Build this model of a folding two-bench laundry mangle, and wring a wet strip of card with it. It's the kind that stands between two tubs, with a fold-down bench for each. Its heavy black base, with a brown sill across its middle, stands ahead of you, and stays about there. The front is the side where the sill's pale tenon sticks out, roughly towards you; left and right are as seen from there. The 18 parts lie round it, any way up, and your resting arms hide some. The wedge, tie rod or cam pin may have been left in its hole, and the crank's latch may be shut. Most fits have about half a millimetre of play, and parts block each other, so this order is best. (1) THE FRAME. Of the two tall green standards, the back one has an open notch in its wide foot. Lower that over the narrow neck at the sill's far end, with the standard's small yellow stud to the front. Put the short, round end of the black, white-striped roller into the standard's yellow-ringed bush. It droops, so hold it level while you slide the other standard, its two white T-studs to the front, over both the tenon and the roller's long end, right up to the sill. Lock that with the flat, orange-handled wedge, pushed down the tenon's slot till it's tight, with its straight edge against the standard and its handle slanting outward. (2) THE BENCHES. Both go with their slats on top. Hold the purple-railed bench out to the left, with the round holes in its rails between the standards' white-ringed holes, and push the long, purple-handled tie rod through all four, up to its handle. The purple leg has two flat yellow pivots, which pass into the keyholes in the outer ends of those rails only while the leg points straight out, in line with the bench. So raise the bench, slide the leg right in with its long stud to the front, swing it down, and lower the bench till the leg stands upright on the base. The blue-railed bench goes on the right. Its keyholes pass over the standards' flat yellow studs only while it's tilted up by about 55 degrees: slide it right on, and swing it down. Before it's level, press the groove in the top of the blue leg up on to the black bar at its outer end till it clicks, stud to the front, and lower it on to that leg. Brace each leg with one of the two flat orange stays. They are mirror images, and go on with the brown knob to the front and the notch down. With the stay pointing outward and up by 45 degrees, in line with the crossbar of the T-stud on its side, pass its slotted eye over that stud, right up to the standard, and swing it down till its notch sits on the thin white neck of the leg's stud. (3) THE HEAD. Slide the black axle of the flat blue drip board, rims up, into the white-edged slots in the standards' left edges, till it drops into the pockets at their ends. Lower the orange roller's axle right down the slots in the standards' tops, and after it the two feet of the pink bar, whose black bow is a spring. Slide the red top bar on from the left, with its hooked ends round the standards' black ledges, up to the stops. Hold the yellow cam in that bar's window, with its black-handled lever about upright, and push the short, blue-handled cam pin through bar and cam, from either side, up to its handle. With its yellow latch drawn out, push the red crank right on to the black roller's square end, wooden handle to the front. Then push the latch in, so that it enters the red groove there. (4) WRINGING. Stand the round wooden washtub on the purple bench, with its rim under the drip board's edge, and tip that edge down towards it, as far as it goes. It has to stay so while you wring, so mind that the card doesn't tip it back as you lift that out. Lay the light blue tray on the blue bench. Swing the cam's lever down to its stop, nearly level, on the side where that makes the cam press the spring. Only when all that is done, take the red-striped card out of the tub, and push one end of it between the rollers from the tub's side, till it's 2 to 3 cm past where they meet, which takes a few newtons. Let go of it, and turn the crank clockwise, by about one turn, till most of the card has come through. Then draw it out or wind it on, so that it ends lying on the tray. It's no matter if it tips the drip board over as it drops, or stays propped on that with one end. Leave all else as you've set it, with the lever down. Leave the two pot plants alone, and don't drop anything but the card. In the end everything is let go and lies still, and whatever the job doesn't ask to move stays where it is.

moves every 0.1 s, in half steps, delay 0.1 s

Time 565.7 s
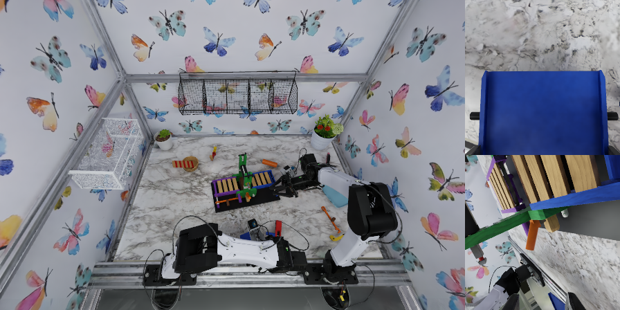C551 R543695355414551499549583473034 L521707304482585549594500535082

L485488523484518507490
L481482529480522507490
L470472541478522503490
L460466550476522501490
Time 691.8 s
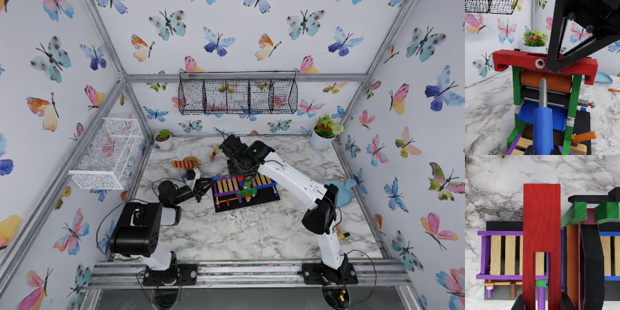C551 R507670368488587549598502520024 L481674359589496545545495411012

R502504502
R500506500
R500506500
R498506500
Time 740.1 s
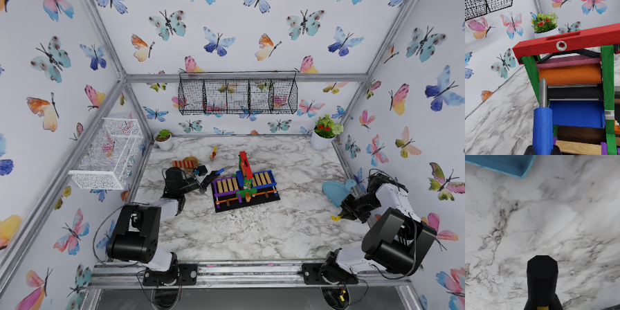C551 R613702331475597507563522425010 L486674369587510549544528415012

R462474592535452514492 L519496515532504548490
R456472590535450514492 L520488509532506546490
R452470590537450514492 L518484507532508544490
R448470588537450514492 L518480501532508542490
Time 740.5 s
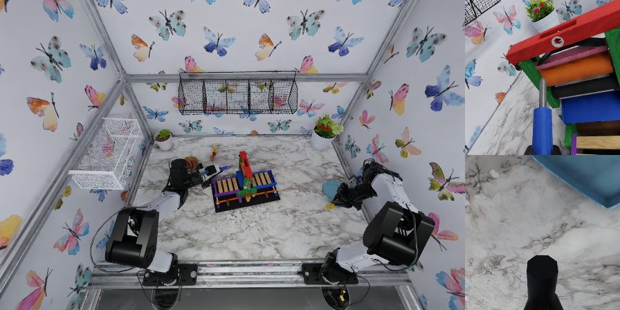C551 R608698344468594515577535446010 L489673371585521549534550420012

R446470586537452514492 L518476499530510541490
R442468583537452514492 L516476495526510535490
R438468581537452516492 L512476495525510531490
R434466577539452516492 L506486492515506523490
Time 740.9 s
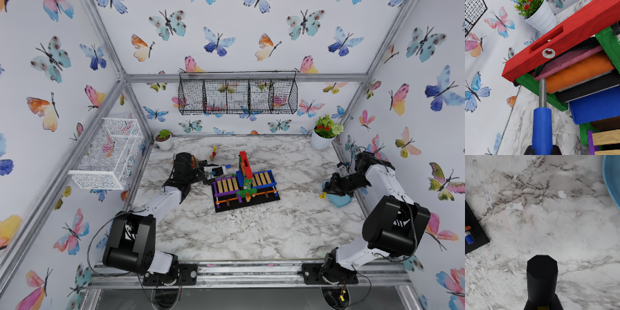C551 R600692355459589521585545472010 L492670372583529548520566427012

R432466575539452516492 L504490492509504514490
R429464571539452516492 L502490494506502508490
R425462571539450518492 L504486496506502504490
R423462566539450518492 L504480498506502502490
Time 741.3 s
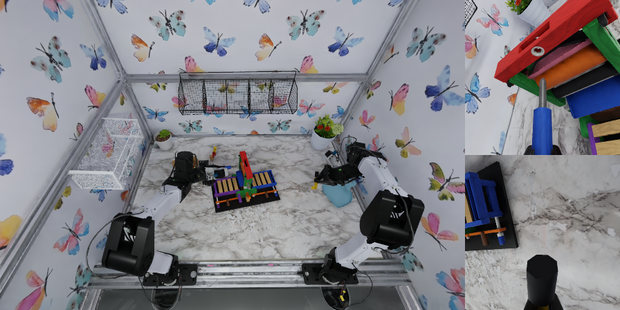C551 R591687365449583524585552500010 L492671371581534548513569429012

R421462562539452518492 L506478498506502500490
R417462554539452520492 L504480498506502500490
R415460552541452520492 L504486498
R412460548541452522492 L502496500
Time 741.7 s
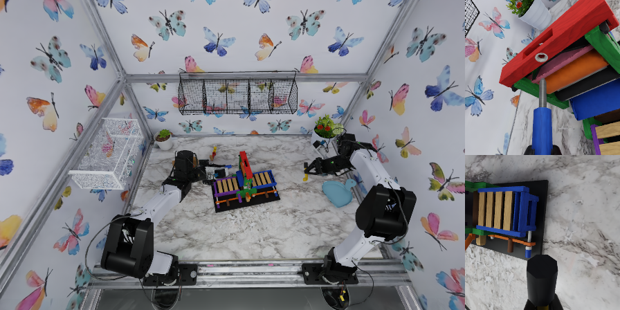C551 R580681373439576523579555528010 L493668371581533548512571430012

R412460546541452522492
R410458542541452522492
R410458540541454522492
R408456534541454524492
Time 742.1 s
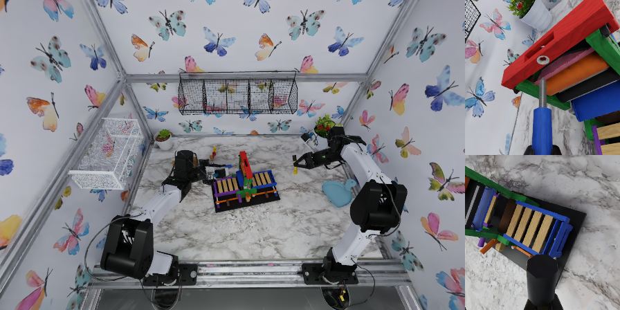C551 R567675378429567521566553554010 L493668371581533548512571431012

R407456528541454524492
R405458524541454526492
R405458520541454526492
R405458516541454528492
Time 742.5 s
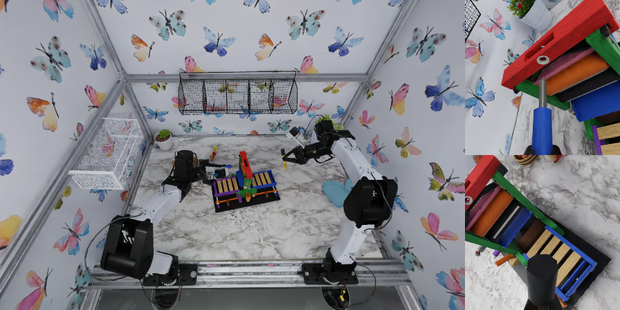C551 R554669382420558515548546575010 L493668371581533548512571431012

R407456512541454528492
R408456506541456530492
R408456500539456530492
R408458494539456532492
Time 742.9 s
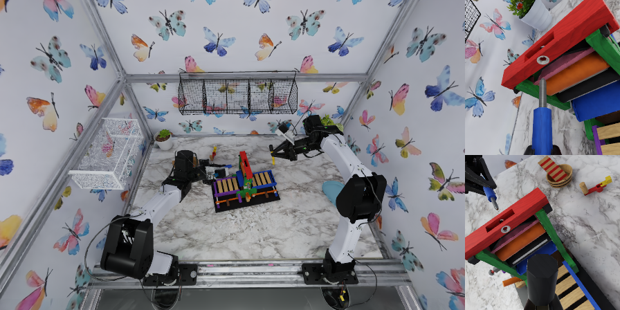C551 R540662382413548507526534590010 L493668371581533548512571431012

R408458492538456534492
R411462486536456534492
R417464486533460532492
R438474491525470525492
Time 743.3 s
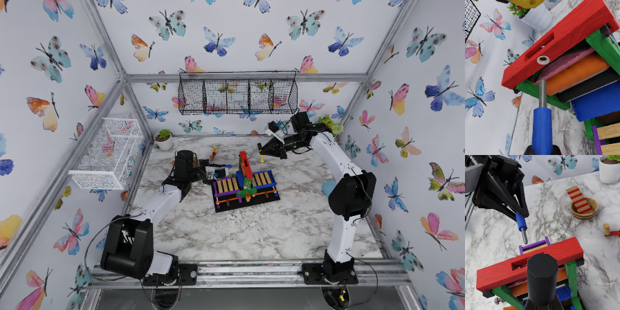C551 R527656380408538495503520598010 L493668371581533548512571431012

R448480492521474523492
R456484494519476521492
R456486494517478521492
R458492492513480519492
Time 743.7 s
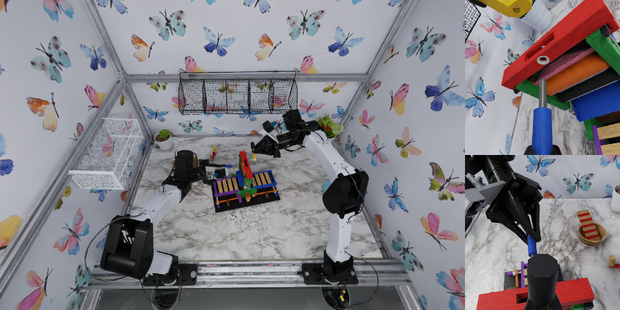C551 R519652379406532488491508599010 L493668371581533548512571431012

R468506492507484516492
R478512499505488514492
R484520503503490512492
R486528503502492510492
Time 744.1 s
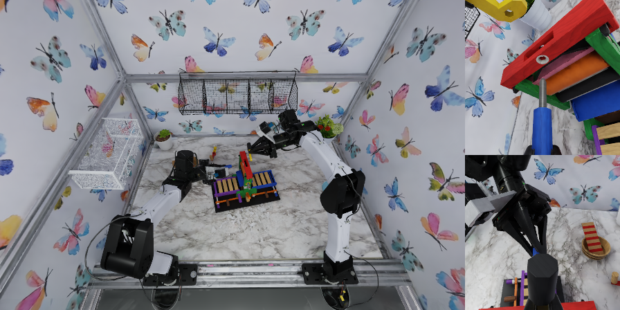C551 R516650377405529485485503599010 L493668371581533548512571430012

R484534501500492508492
R484534501500492508492
R484522501500492510492
R486518501500494510492
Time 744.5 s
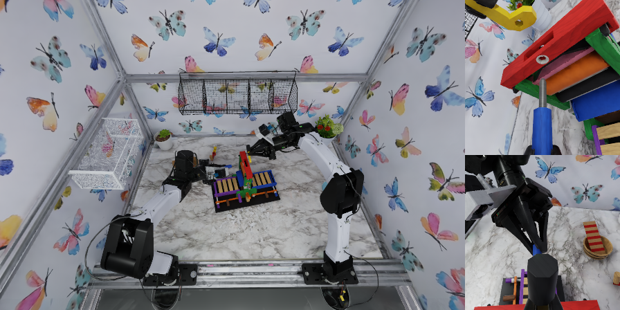C551 R515653377406529484484503599010 L493668371581533548512571430012

R488514501500494508492
R490512502498494508492
R490506500500494508492
R490506502500494508492
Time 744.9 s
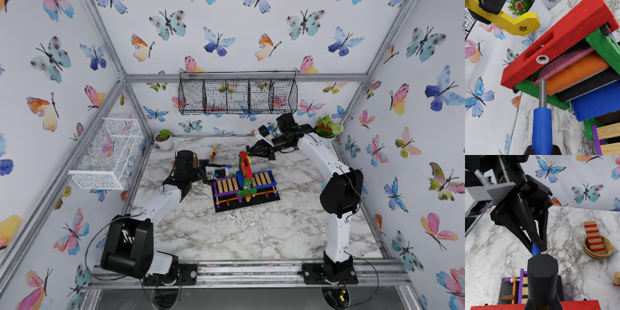C551 R515654377405528483483503599010 L493668371581533548512571430012

R490508502500496506492
R492510502500496504492
R496506502
R500506500
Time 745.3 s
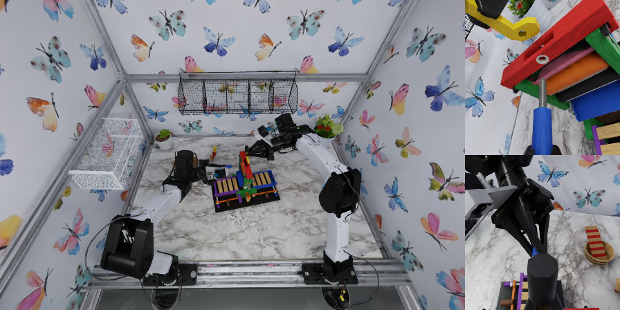C551 R513655377405525481481502598010 L493668371581533548512571430012

hold
hold
hold
hold
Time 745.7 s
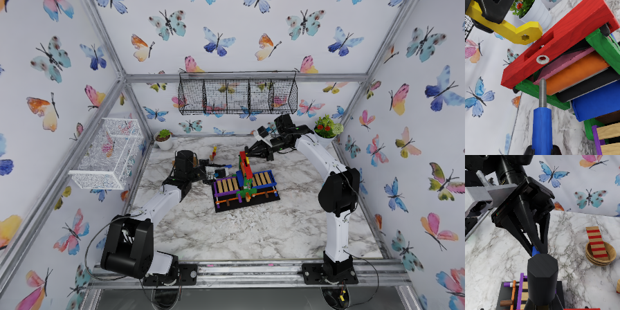C551 R513656377405525481481502598010 L493668371581533548512571431012

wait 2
R500500500498500508492
R496500500497498514492
R498498500497498514492
R498492502502500506492
R498494502
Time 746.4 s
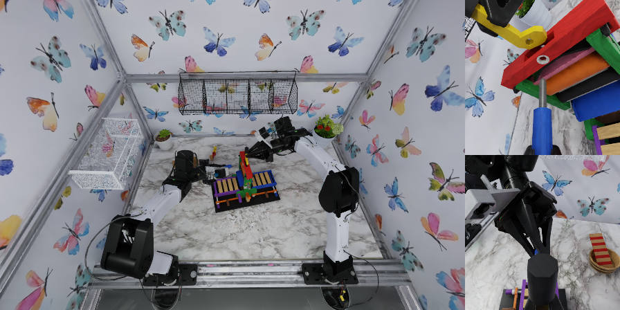C551 R513657377404518478479503598010 L493668371581533548512571431012

R500494500
R500494500
R500494500
R500494500
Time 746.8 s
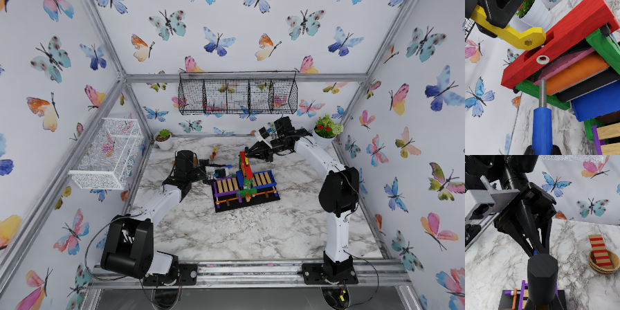C551 R513657377404518478479503598010 L493668371581533548512571431012

R500494500
R500494498
R500494498
R500494498
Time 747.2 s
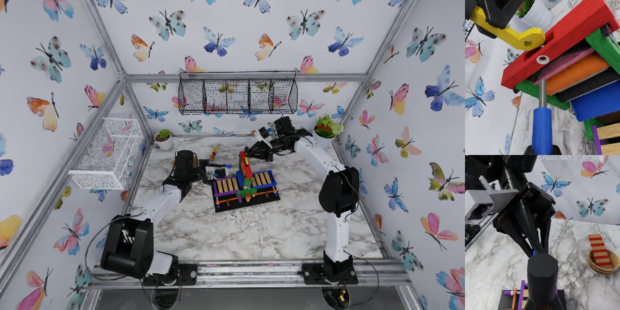C551 R513657377404518479479503598010 L493668371581533548512571431012

R500494498
hold
hold
hold
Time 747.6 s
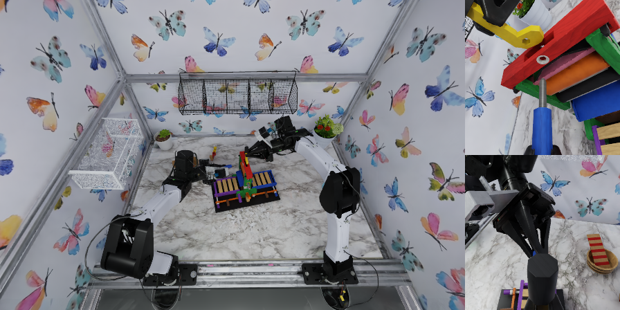C551 R513656377404519480480502598010 L493668371581533548512571431012

hold
R500506500
R502512500
R502514502
R502510502
R502510502
R502510502
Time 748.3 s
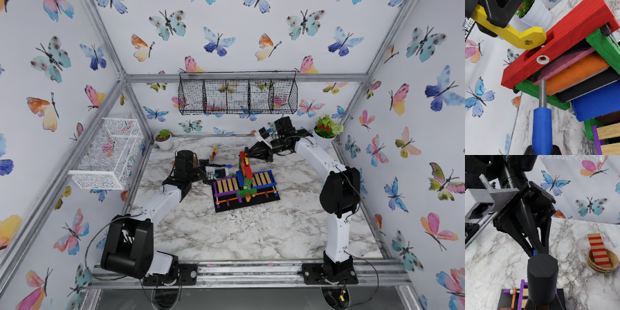C551 R513657377404519479479502598010 L493668371581533548512571431012

R502508502
R502510502
R502508502
R502508502
R500508502
R500508502
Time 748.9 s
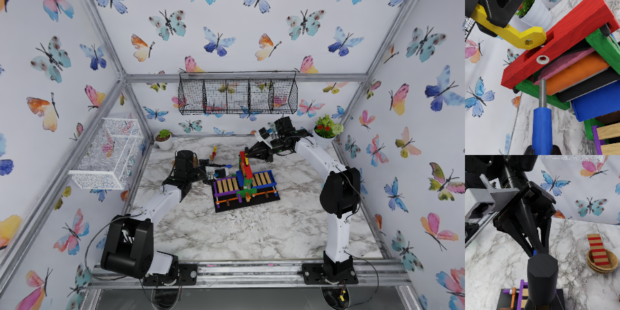C551 R513656377404518479479501598010 L493668371581533548512571431012

R500508502
R500508502
R500508502
R500508502
R500508502
R500508502
R500508502
R500508502
R500508502
R500508502
R500508502
R500508502
R500508502
R500508502
R502506504498502500492
R502506504
